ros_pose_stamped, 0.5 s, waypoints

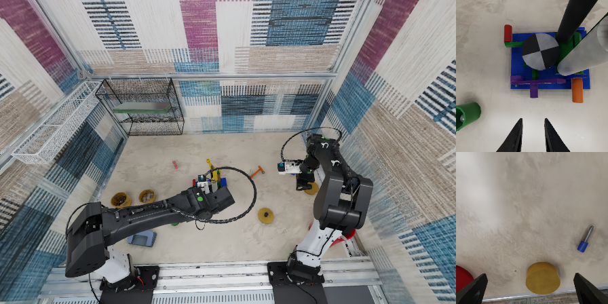R 338 -383 95, 0 9 -100, 98 -21 -2, 90. L 236 33 111, 51 11 -85, 13 -99 -5, 23. Camera -45 -60 794, 62 -1 -78, -3 -100 -1
right_pose: {position: {x: 0.3380, y: -0.3830, z: 0.0946}, orientation: {x: -0.778, y: -0.626, z: -0.027, w: 0.035}}
right_gripper: {position: 0.0901}
left_pose: {position: {x: 0.2365, y: 0.0334, z: 0.1112}, orientation: {x: -0.961, y: -0.054, z: -0.267, w: 0.041}}
left_gripper: {position: 0.0227}

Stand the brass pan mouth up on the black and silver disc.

right_pose: {position: {x: 0.3477, y: -0.4444, z: 0.0808}, orientation: {x: -0.793, y: -0.600, z: 0.081, w: -0.064}}
right_gripper: {position: 0.0912}
left_gripper: {position: 0.0236}
